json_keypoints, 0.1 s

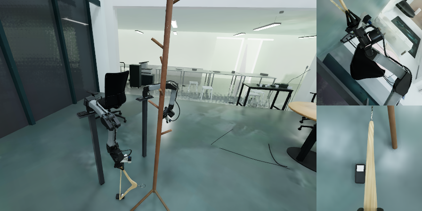R 342 -231 437, 25 27 -93, 77 -64 1, 12. L 270 298 703, 24 -92 -32, 71 -6 70, 59. Camera 1148 -680 1417, -63 67 -38, 71 70 5
{"right": {"points": [312.7, -264.1, 548.1, 329.9, -220.9, 436.4, 354.4, -241.4, 436.8]}, "left": {"points": [240.7, 407.9, 741.8, 298.2, 295.9, 731.0, 241.6, 300.3, 675.6]}}

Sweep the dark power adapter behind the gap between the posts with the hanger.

{"right": {"points": [301.7, -243.8, 545.9, 319.5, -203.2, 433.9, 334.8, -216.1, 433.4]}, "left": {"points": [240.7, 407.9, 741.7, 298.5, 295.8, 731.3, 241.2, 300.3, 675.2]}}
